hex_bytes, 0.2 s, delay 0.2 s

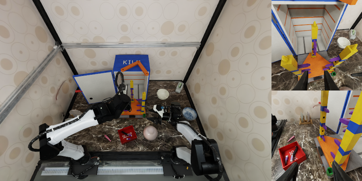R 96 729 389, -94 22 25, 26 1 97, 59. L -62 591 431, 22 48 85, 97 -6 -22, 29. Camera 907, 0 77 64, 100 0 0

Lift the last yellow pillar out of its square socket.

8467B97F77E182C7E65D981685F8A282E8187DE8A4
